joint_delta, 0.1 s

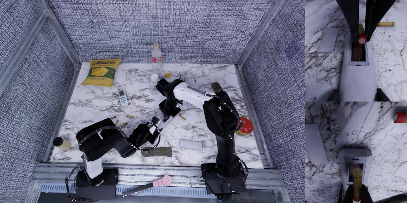R joints 35 118 88 -63 -12 80, 292 -59 53, -14 15 -98, -72 -70 0, 9. L joints -54 109 23 56 -6 -3, 242 -1 13, 59 -63 -51, -73 -68 0, 44. Camera -100 20 882, 51 0 -86, -5 -100 -3

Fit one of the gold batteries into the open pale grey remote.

R504501484519479514491 L500500500500500500476
